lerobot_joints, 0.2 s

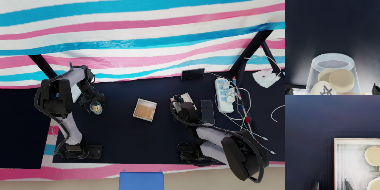R joints 25 67 8 17 3 2, 253 -200 17, 70 28 -66, 37 -93 0, 28. L joints -1 112 73 -79 16 -27, 237 262 44, -44 -25 -86, 51 -86 -1, 92. Camera -119 -19 898, 46 1 -89, 1 -100 -1
{"right_j1.pos": 24.9, "right_j2.pos": 66.8, "right_j3.pos": 7.7, "right_j4.pos": 17.4, "right_j5.pos": 3.0, "right_j6.pos": 2.4, "right_grip.pos": 31, "left_j1.pos": -1.1, "left_j2.pos": 111.7, "left_j3.pos": 73.2, "left_j4.pos": -78.8, "left_j5.pos": 15.6, "left_j6.pos": -27.4, "left_grip.pos": 100}

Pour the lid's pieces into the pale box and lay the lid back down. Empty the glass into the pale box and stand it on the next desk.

{"right_j1.pos": 24.9, "right_j2.pos": 66.8, "right_j3.pos": 7.7, "right_j4.pos": 17.4, "right_j5.pos": 3.0, "right_j6.pos": 2.2, "right_grip.pos": 1, "left_j1.pos": -1.1, "left_j2.pos": 111.5, "left_j3.pos": 73.1, "left_j4.pos": -78.5, "left_j5.pos": 15.5, "left_j6.pos": -27.5, "left_grip.pos": 56}
